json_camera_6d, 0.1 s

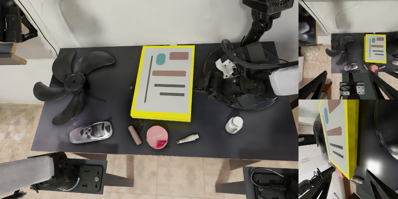R 183 -24 661, -56 13 82, 80 35 49, 76. L -295 -144 425, 15 -11 98, 99 2 -14, 92. Camera 715, -12 -41 -91
{"right": {"position": [0.183, -0.024, 0.661], "rotation": [0.227, -0.928, 0.297, 0.800, 0.351, 0.486], "gripper": 0.076}, "left": {"position": [-0.295, -0.144, 0.425], "rotation": [0.002, -0.994, -0.108, 0.989, 0.018, -0.145], "gripper": 0.092}}

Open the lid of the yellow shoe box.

{"right": {"position": [0.177, -0.037, 0.654], "rotation": [0.220, -0.933, 0.286, 0.779, 0.344, 0.524], "gripper": 0.076}, "left": {"position": [-0.295, -0.144, 0.425], "rotation": [0.002, -0.994, -0.109, 0.989, 0.018, -0.145], "gripper": 0.092}}
